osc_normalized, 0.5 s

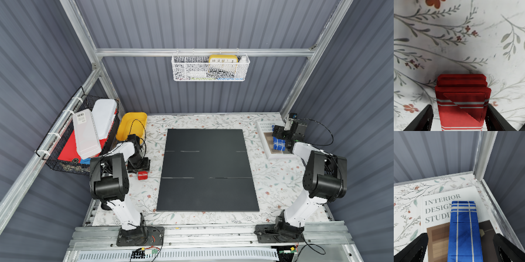R 494 -439 140, 83 -20 -51, -24 -97 0, 79. L 307 356 20, 0 1 -100, 12 -99 -1, 63. Camera -113 67 887, 63 -2 -78, -2 -100 1

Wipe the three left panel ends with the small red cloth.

[0.000, 0.000, 0.002, 0.000, 0.000, 0.000, -0.78, -0.002, -0.005, -0.006, -0.003, 0.000, -0.001, 0.11]
